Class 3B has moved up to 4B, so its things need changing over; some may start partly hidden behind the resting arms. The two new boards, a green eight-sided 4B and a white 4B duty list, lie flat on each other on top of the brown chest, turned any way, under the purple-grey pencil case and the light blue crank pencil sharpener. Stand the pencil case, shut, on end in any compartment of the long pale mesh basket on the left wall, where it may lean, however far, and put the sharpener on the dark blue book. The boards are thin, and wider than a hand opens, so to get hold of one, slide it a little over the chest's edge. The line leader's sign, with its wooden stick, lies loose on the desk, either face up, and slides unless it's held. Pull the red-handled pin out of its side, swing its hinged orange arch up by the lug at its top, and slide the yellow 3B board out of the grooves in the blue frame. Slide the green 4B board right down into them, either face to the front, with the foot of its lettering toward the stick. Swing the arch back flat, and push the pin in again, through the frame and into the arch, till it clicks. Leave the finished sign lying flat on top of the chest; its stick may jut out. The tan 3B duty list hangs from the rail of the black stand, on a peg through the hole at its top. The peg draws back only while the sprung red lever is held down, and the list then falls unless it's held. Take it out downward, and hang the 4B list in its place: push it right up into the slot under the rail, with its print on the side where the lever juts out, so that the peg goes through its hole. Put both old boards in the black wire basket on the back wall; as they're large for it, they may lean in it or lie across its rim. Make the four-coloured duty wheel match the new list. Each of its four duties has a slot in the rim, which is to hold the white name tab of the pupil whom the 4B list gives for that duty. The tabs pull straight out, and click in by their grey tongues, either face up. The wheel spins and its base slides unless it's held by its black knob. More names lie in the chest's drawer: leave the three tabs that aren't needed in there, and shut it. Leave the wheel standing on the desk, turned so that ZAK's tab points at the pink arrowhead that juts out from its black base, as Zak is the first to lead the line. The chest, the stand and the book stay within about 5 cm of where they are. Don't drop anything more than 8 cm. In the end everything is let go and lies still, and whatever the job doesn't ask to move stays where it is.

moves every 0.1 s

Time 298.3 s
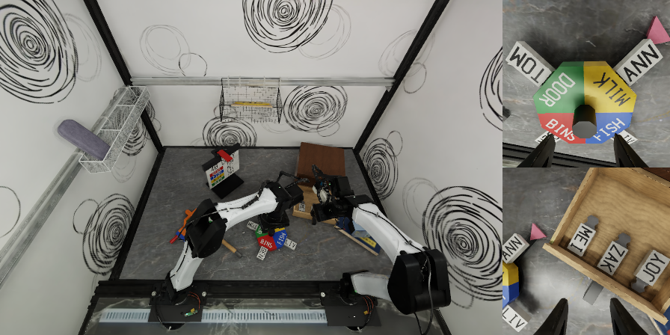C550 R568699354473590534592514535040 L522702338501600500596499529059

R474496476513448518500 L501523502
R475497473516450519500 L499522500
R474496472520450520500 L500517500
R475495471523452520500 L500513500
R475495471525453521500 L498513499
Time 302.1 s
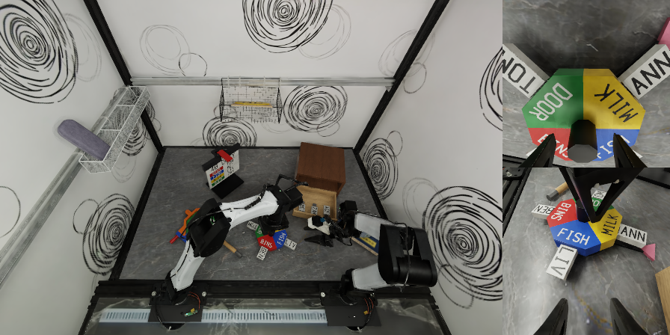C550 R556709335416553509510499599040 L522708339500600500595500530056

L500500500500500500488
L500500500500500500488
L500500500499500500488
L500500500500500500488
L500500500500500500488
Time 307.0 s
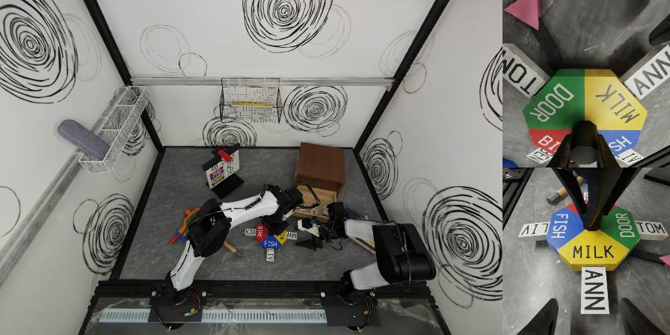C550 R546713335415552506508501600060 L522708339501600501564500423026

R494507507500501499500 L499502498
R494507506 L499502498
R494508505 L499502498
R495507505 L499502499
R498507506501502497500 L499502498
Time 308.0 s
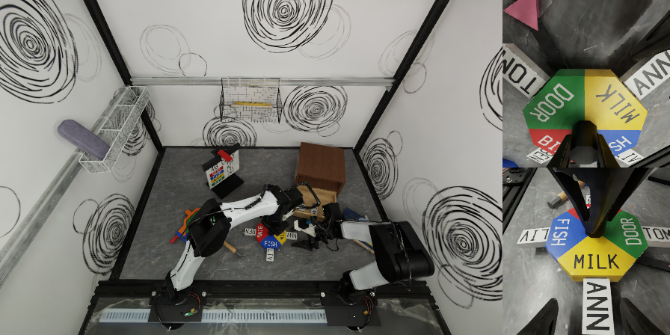C550 R543714335414551505507503600060 L522708339501600501564500423026

R503506507502501497500 L499502498
R503506507502501497500 L499502499
R503506507502501497500 L499502499
R502506507502501497500 L499502499
R502506507502501497500 L499502499
R503506507502501497500 L499502499
R503505507502501497500 L499502499
R502505507502501497500 L499502499
R502505507502501497500 L499502499
R503505507502501497500 L499502499
R503505507502501497500 L499502499
R502505507502501497500 L499502499
R502505507502501497500 L499502499
R503505507502501497500 L499502499
R503505507502501497500 L499502499
R502505507502501497500 L499502499
R502505507502501497500 L499502499
R503505507502501497500 L499502499
R503505507502501497500 L499502499
R503505507502502497494 L499502499
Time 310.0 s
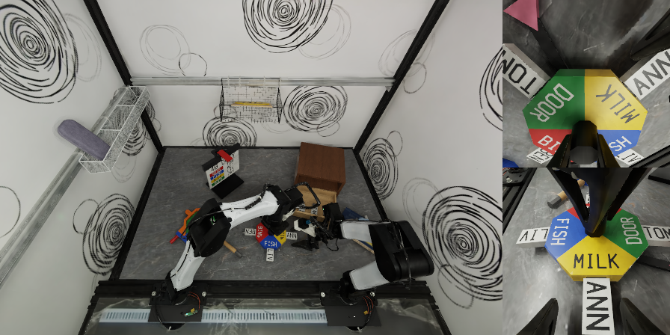C550 R543714335414551504507504600059 L522708339501600501564500423026

R503505507502502497494 L499502499
R503505507502502497488 L499502499
R503505507502502497488 L499502499
R503505507503502497488 L499502499
R502504507502502497488 L499502499
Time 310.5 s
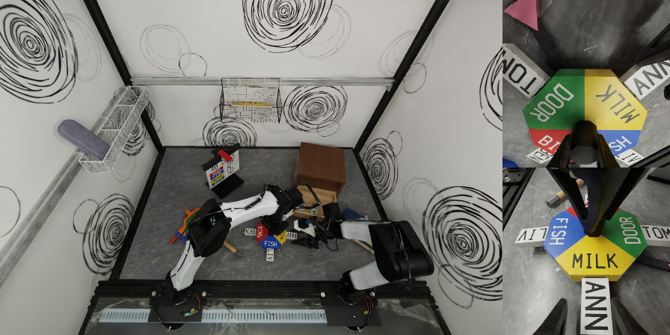C550 R543715335414551505508503600039 L522708339501600501564500423026

R502504506502502497488 L499502499
R502504506502502497488 L499502499
R510505501501500497488 L499502499
R518505496500499497488 L499502499
R524505494500498497488 L499502499
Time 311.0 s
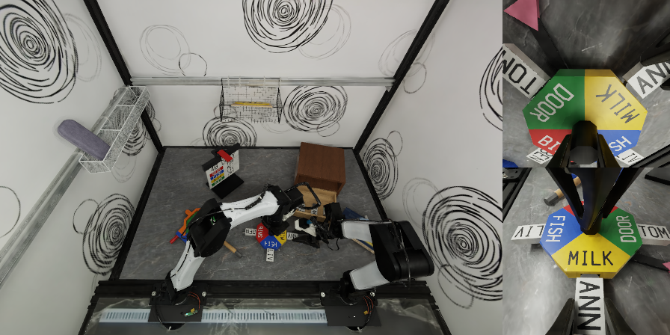C550 R545715336415552507509501600027 L523708339501600501563500422026

R528505494500498498488 L498502499
R526503494499498498494 L498502499
R523501494499498499494 L498502499
R520493496499498501494 L498502499
R518488496498499501504 L498502499
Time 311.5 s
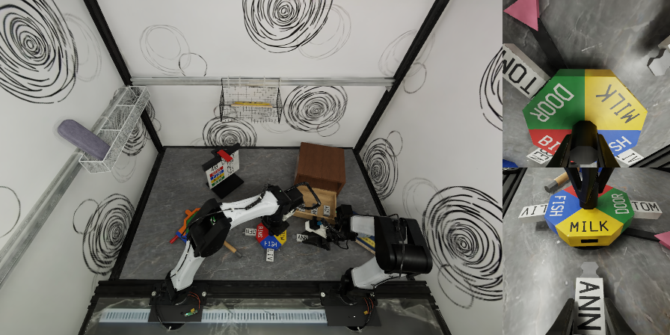C550 R555715334416553507511503599027 L523708339501600501563500422026

R510475499500499502500 L498502499
R504465501503498502500 L498502499
R505461513495510500500 L498502499
R510461524486523498500 L498502499
R517470534480534495500 L498502499499482501500
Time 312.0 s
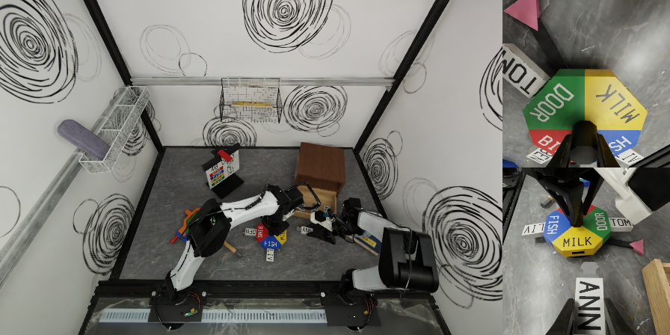C550 R558703339417554514520505598027 L523708339501600501564500423026

R524479541477540491500 L498502499499464501500
R528487544478543488500 L498502499498454500500
R531490547481545487500 L498502499498451500500
R532492546485546487500 L498502499498451500500
R532493546488546487500 L499502499498451500500
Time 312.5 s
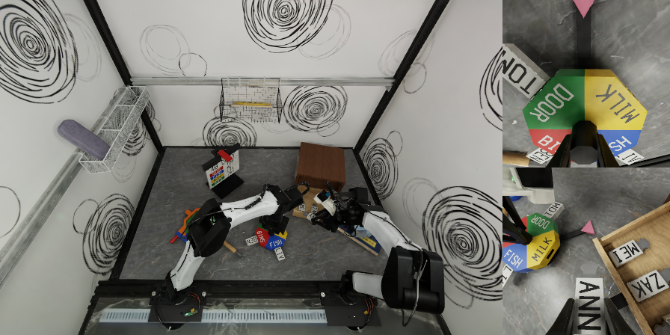C550 R566699350437570533564524573027 L522708339501600501592500462026

R534493547491548487500 L499502498498451500500
R536493549495549486500 L500502498498451500500
R538492550500550486500 L500502498498452500500
R540491551504550486500 L500502498499452499500
R541491552509550486500 L501502498498452499500
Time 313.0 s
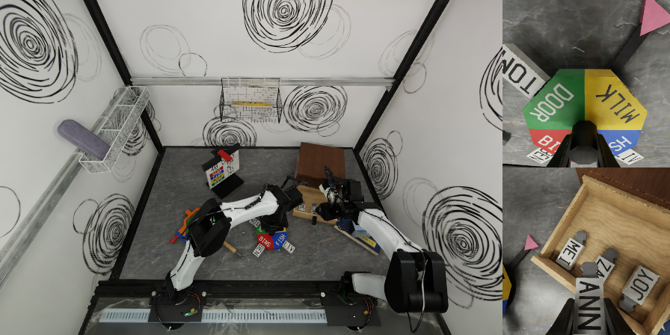C550 R575702361471583547595517528027 L522708339500600501599500517026

R542490554512551486500 L501502498498451499500
R534492552515545487500 L501502498499456499500
R527494551518540488500 L501502498499460499500
R522495544518531491500 L502502498499472499500
R521497538517524493500 L502502498499483500500
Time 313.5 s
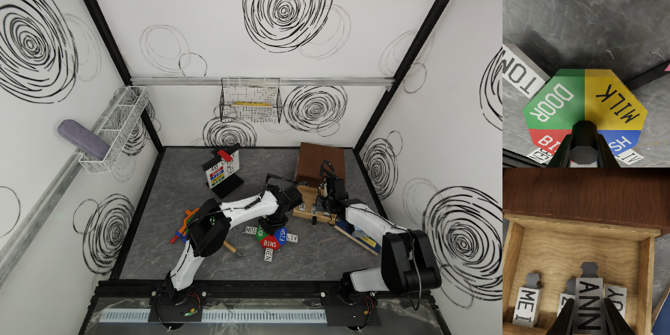C550 R581707372504582557599504488027 L522708339500600501582500558026

R519500530514517495500 L502502498499490500500
R515506523511511496500 L502501499499494500500
R511511519509507496500 L502501499499496500500
R510513517508506496500 L502501498
R509505516508505496500 L502501499
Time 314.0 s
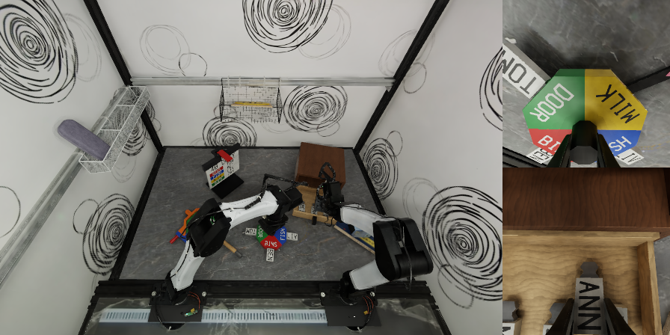C550 R583713375510580560598502480027 L522708339500600500579500562026

R509497515508505497500 L502501499
R508497511505504497500 L502501498
R508496510505504497500 L502502499
R508497509505504497500 L502502499
R508496509504504497500 L502502498
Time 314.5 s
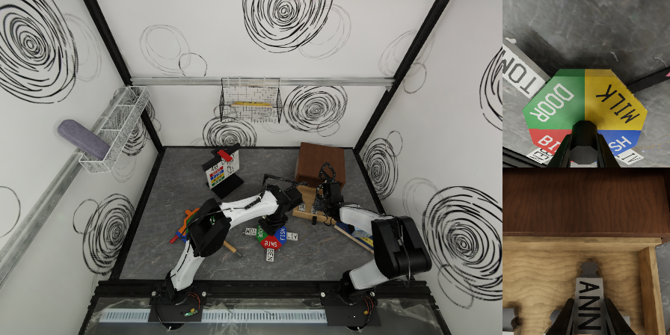C550 R583714376511578561598503479027 L522708339500600500578500562026

R508496509504504497500 L502501498
R508496509504504497500 L502501499
R508496509504504497500 L502501499
R508496509504504497500 L502502498
R508496509504504497500 L502502498
R508496509504504497500 L502501499
R507496508504503497500 L502501499
R506496507503502497500 L502502498
R504496505503502498500 L502502498
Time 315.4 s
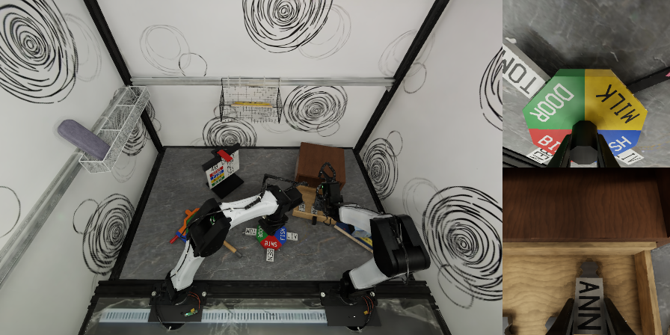C550 R585714378514577562597501477027 L522708339500600500578500562026

R502496505503501499500 L502501499
R501496504 L502502498
R501496504 L502501499
R501496503 L502502499
R502497503 L502501499
R501496503 L502502498
R501497503 L502502498
R501497503 L502502499
R501497503 L502501499
R501497503 L502502498
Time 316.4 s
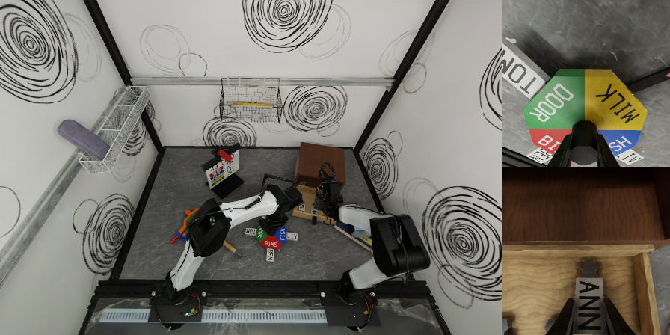C550 R585714378514577563597501477027 L522708339500600500578500562026

R501497503502500499514 L502501498
R502497503502501499513 L502502499
R501497503502500499509 L502502499
R501497502 L502502498
R501497502 L502502498
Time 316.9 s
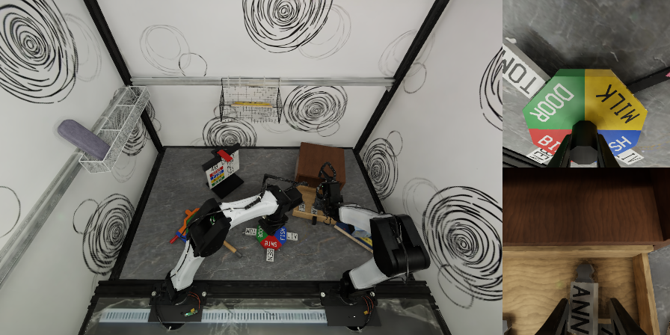C550 R585713378514576563597501477039 L522708339500600500578500562026

R501497502 L502502498
R501487494499500499500 L502501499
R500477486497500499500 L502502499
R497464483498497500500 L502502499
R493452486501493501500 L502502498
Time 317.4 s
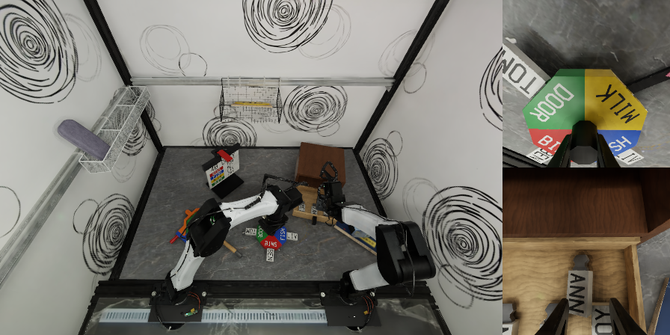C550 R585708375514578561597500477039 L522708339500600500578500562026

R480461483500476503500 L502501498
R467477477495458505500 L502501499
R464491470494450504500 L502502498
R466496467495448504500 L502502498
R466495465499448505500 L502501499
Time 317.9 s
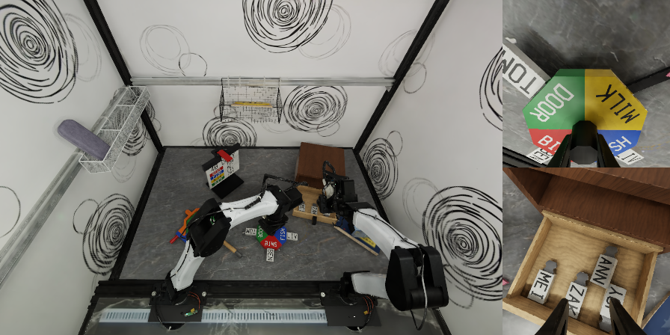C550 R578700368485579560598505517039 L522708339500600500578500562026

R467496462501448505500 L502501499
R467497460504448506500 L502501499
R467497458506448507500 L502502499
R467497457509448508500 L502501498
R467497456512449510500 L502501498
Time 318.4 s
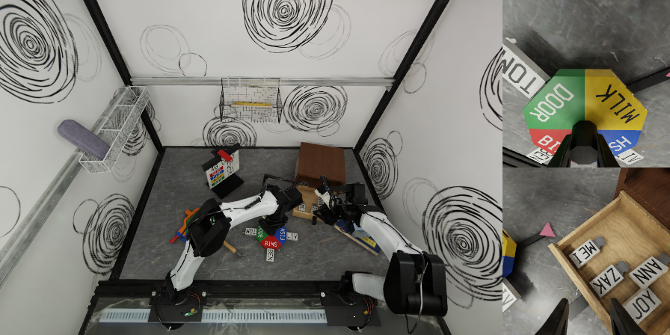C550 R570700357452576545574508567039 L522708339500600500578500562026

R467498454514450511500 L502502499
R468500453515451513500 L502502498
R469505452513454515500 L502502499
R470507452512458516500 L502502499
R471509455508465517500 L502502498
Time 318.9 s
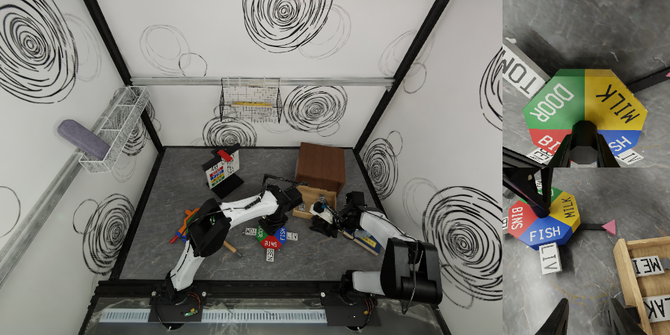C550 R562705344427565521530503595039 L522708339500600500578500562026

R473509459505472518500 L502502499
R477509471503481515500 L502501499
R482509480503489512500 L502501498
R486502488503493509500 L502502498
R489496494503496508500 L502501498
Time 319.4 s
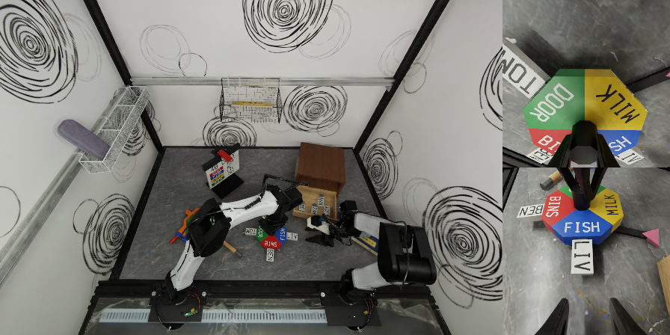C550 R558712336419559509512501599039 L522708339500600500578500562026

R491492496502497508500 L502501499
R492491495500498507500 L502502499
R492492493499498507500 L502502498
R493492493499498507500 L502502498
R493492493499498507500 L502501499
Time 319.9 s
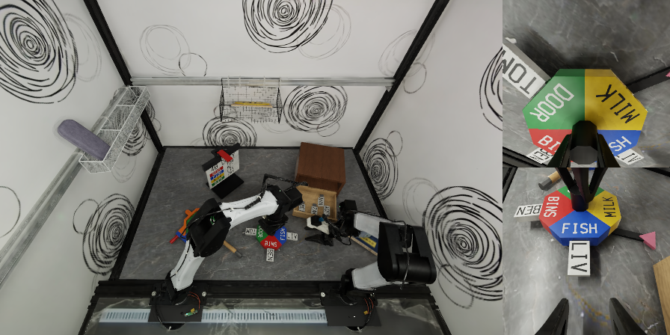C550 R557712337419558510512499599039 L522708339500600500578500562026

R493492492498498507500 L502501499
R493492492498498507500 L502502499
R493492492498499507500 L502502498
R493492492498499507500 L502501498
R493492492498499507500 L502501499
R493492492498499507500 L502502499
R493492492498499507500 L502501498
R493492492498499507500 L502501498
R493492492497499507500 L502502499
R493492492497499507500 L502501499
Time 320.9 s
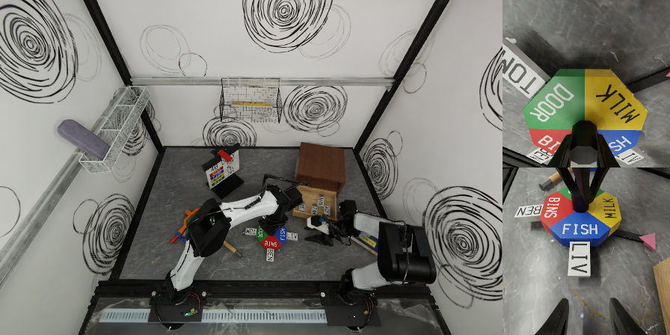C550 R557711337419557510511498599039 L522708339500600500578500562026

R493493493498499506500 L502502498
R494494493497499506500 L502501499
R494494493497499505500 L502502498
R495494493498499505500 L502502498
R495494493498499505500 L502501499
R495494493498499505500 L502501498
R495494493498499505500 L502502498
R495494493498499505500 L502502499
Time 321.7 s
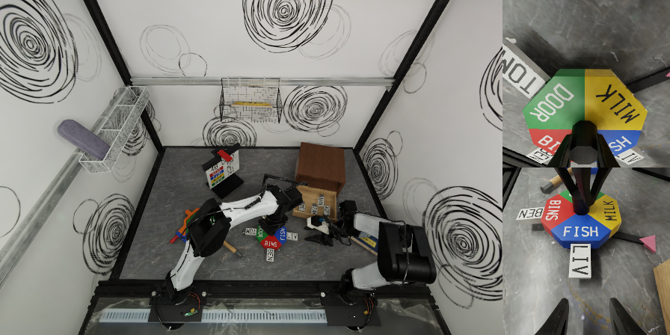C550 R557711337418556510511499599039 L522708339500600500578500562026

R489498498499500505522 L502501499
R483502503500502504522 L502502499
R479506503500502503512 L502501499
R481506506501503502500 L502501499
R486502509502503502500 L502502498
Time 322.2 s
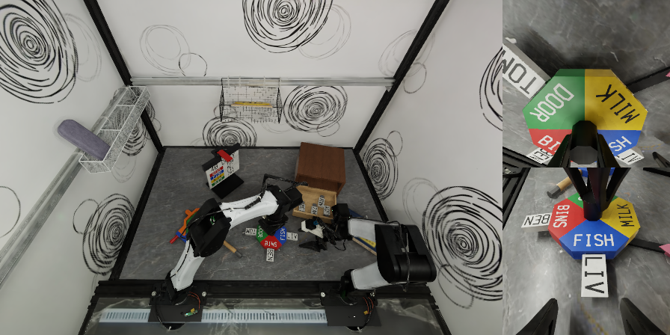C550 R550714334416554507510503599060 L522708339500600500578500562026

R489500510503503501500 L502502498
R490500509503503501500 L502501499
R490501507502502501500 L502502499
R493500507502502500500 L502501498
R494499508502502500500 L502501498
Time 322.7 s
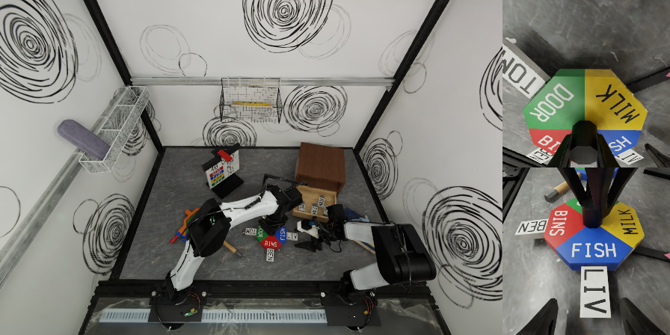C550 R546715334415552508510502599060 L522708339500600500578500562026

R494501506 L502502498
R493503503 L502502499
R494503504 L502501499
R497501506502502498500 L502501499
R500500508502502498500 L502502498
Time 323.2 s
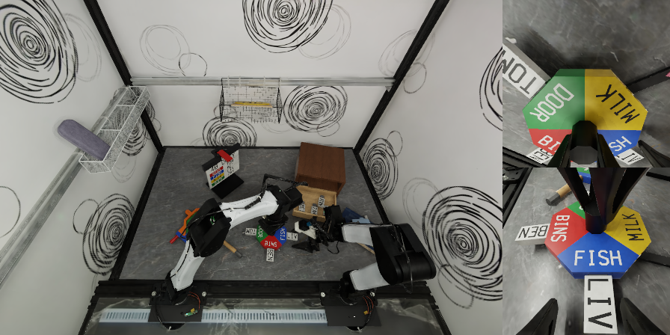C550 R544716334414551507510503599060 L522708339500600500578500562026

R501501507502502497500 L502501499
R501501507502502497500 L502501499
R501501507502502497500 L502502498
R501500507502502498500 L502501498
R501500507502502498500 L502501499
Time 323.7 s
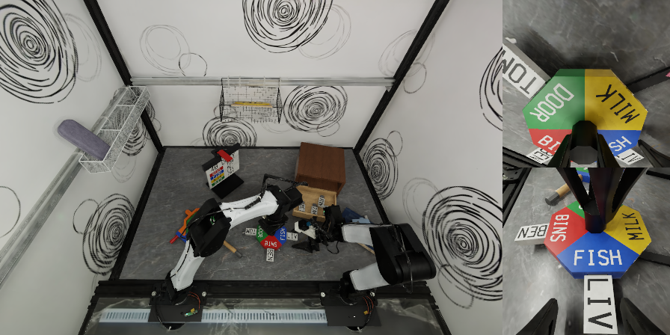C550 R544716334415552507510504599060 L522708339500600500578500562026

R501500507503502498500 L502502499
R501500507503502498500 L502501499
R501500507503501498500 L502502499
R502501506502501498500 L502501498
R501501506502501498500 L502502498
R501501506502501498500 L502502499
R502501506502501498500 L502501498
R501500506502501498500 L502501499
R501501506502501498500 L502501499
R501501506502501498500 L502502499
R502501506502502498500 L502502499
R502501506502501498500 L502502498
R501501506502501498500 L502501498
R501501506502501498500 L502501498
R502501506502501498500 L502502499
R502501506502501498500 L502502499
R501501506502501498500 L502501499
R501500506502501498500 L502502498
R502500507502502498494 L502502499
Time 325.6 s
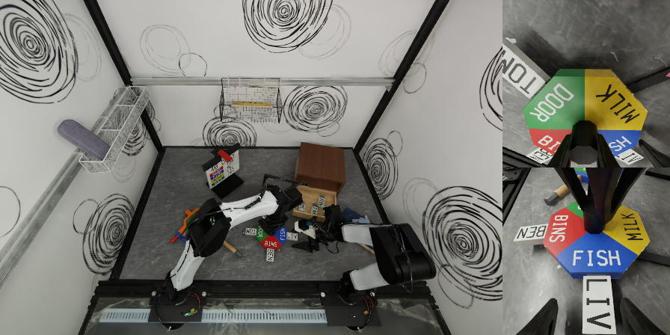C550 R544716334415551507511503599059 L522708339500600500578500562026

R502500508502502498494 L502502499
R502500508502501498488 L502501498
R502500508502501498488 L502501498
R502500507502501498488 L502501499
R501500507502501498488 L502501499
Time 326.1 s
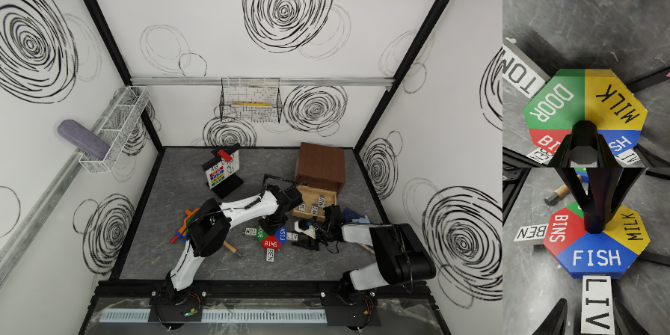C550 R544716334415552507511503599040 L522708339500600500578500562026

R501500507502501498488 L502501499
R501500507502501498488 L502501498
R510501501501500498488 L502502498
R518502495499498498488 L502501499
R524502493499498498488 L502501499
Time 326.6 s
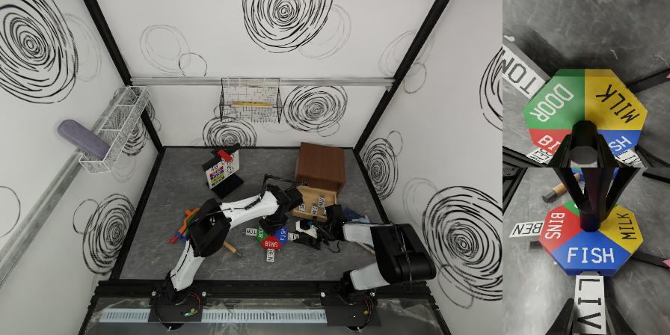C550 R546716335415552509511501599027 L522708339500600500579500562026

R527502493499498498488
R525501492498498499494
R523498493498498500494
R519489494498498501494
R515480494497498502504
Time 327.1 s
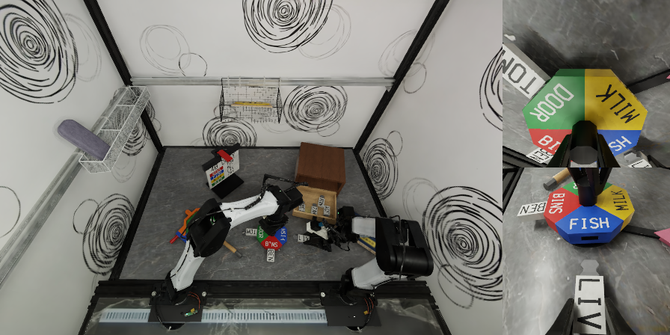C550 R557716333416554509513503599027 L522708339500600500578500563026

R508468500500497502500
R503459505503497502500
R499467504503497502500 L500501499500517500500
R499478500 L500501499500535500500
R499491496 L500501499500545500500
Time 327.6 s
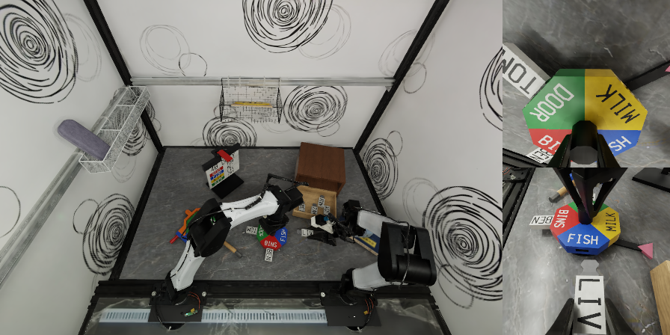C550 R558706335416553508510500600027 L522708339500600500586500551026

R499494497 L500501499500549501500
R500494500 L499502499500549501500
R500494501 L499502499501549501500
R500494501 L499502499501549501500
R500494502 L498502499501549501500
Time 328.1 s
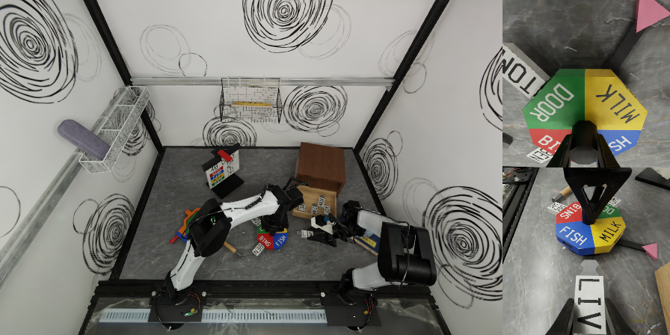C550 R558706334415553507509502600027 L523708339501600500600499498026

R500494502 L498502499500550501500
R500494502 L498502499500550501500
R500494502 L497502498501550501500
R500494502 L497502499501549501500
R500495503 L497502499501545502500
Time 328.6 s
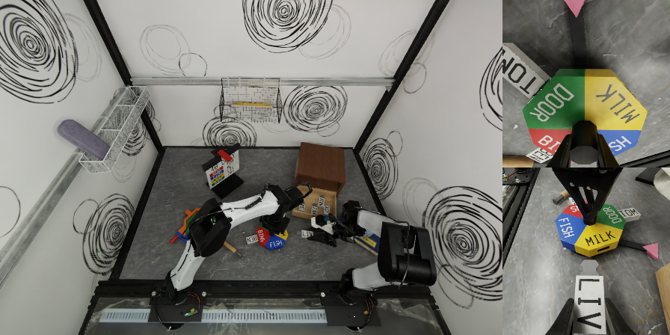C550 R558706334415552507509502600027 L523708339502600500584499446026

R500496503 L496502499501540502500
R498503504502501500500 L496502499500528502500
R496509505503501500500 L496502498500518502500
R494515504 L496502498500511502500
R492519499499501500500 L496502499500507502500
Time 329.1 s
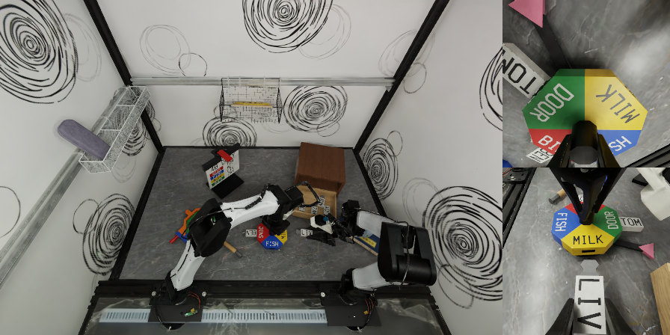C550 R557707335415552509509499600027 L523708339502600500567499426026

R493515499 L496502498500505502500
R496510500 L496502498500504502500
R498506501 L496502499500503502500
R499506499 L496502499500503502500
R498506498 L496502498500503502500
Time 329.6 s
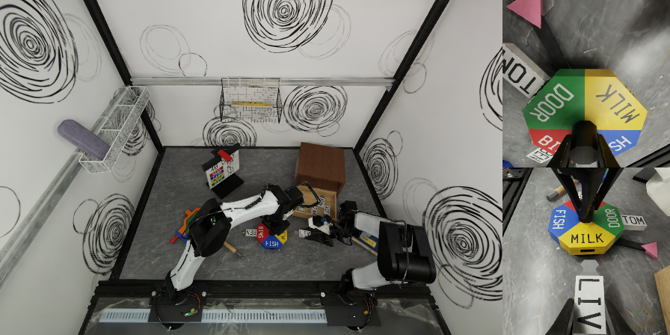C550 R556709336415552509510499599027 L523708339502600500566499425026

R498506498 L496502498500503502500
R498506497 L496502499500503502500
R498506497 L496502499500503502500
R498506497 L496502499500503502500
R498506496 L496502498500503502500
R498506496 L496502499500503502500
R498506496 L496502499500503502500
R498505496 L496502498500503502500
R498505497 L496502498500503502500
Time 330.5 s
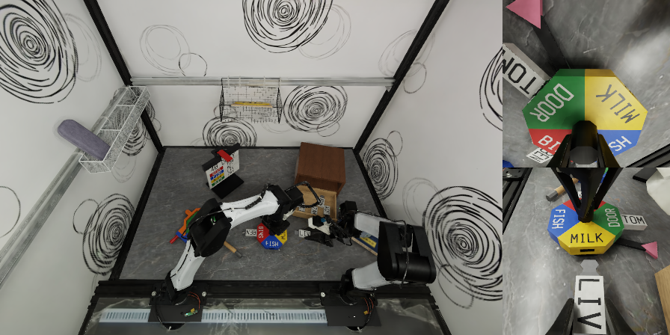C550 R556709336415552509510499599027 L523708339502600500566499425026

R499505497 L496502499500503502500
R499504498 L496502499500503502500
R499504498 L496502498500503502500
R499503498 L496502498
R499503498 L496502499
R499503498 L496502499
R499504498 L496502499
R499503498 L496502498
R499503499 L496502498
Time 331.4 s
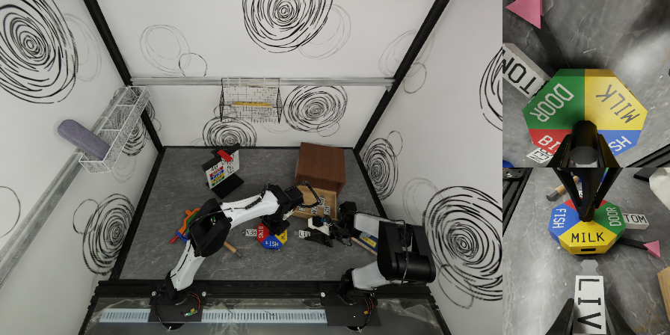C550 R556710335415552509510500599027 L523708339502600500566499425026

R499502499 L496502498
R499502499 L496502499
R495506501500499500500 L496502499
R491508503 L496502498
R490510504501498500500 L496502499
R493507505 L496502498
R495506505 L496502499
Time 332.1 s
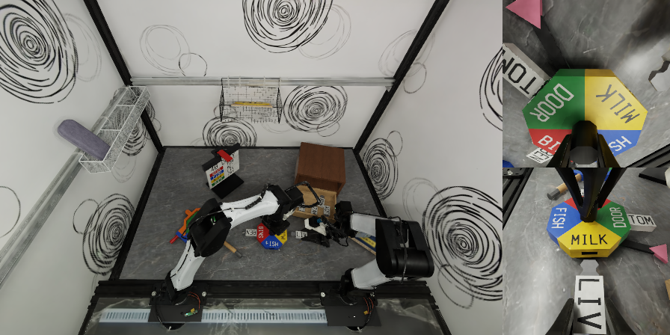C550 R553712336415552507508500600027 L523708339502600500566499425026

R494506503500500500500 L496502498
R493507501 L496502499
R494506501 L496502499
R495505501 L496502499
R494505502499500500500 L496502499
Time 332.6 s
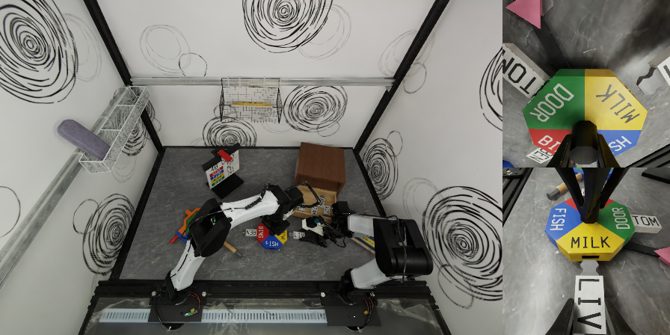C550 R551713336415552505507501600027 L523708339502600500566499425026

R496505501 L496502498
R497504502 L496502499
R499502502 L496502499
R499502501 L496502498
R500502501 L496502498
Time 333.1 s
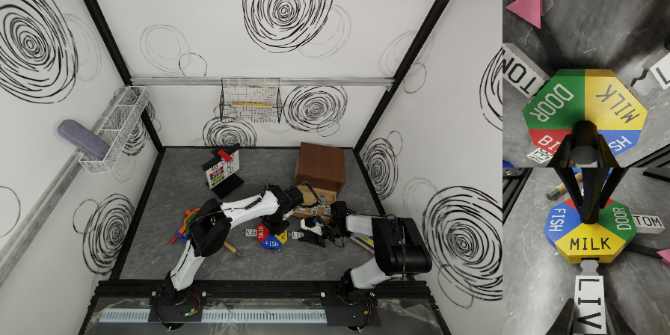C550 R550714336415552505507502600027 L523708339502600500566499425026

R500502501 L496502499
R500502500 L496502499
R500502500 L496502498
R500502500 L496502498
R500502500 L496502499
R500502500 L496502499
R500502500 L496502498
L496502498
L496502499
